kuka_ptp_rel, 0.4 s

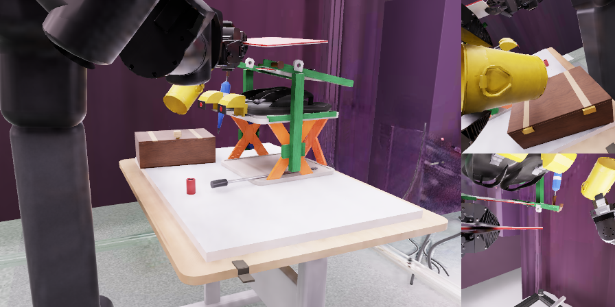R joints -12 -67 42 -140 40 12 -7, 403 -47 355, 65 75 9, -6 -7 100, 5. L joints -90 73 -100 -80 -106 -55 72, 390 336 214, -5 -83 -55, 43 48 -76, 92. Camera 0 -954 336, 37 90 -24, 92 -38 0

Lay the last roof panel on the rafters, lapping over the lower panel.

R: PTP_REL {A1 -4.64, A2 10.83, A3 3.96, A4 -4.37, A5 3.47, A6 7.64, A7 18.37}
R: GRIP(0.0)
L: PTP_REL {A1 2.19, A2 1.98, A3 0.57, A4 -4.38, A5 7.55, A6 -1.06, A7 -4.57}
L: GRIP(51.7)
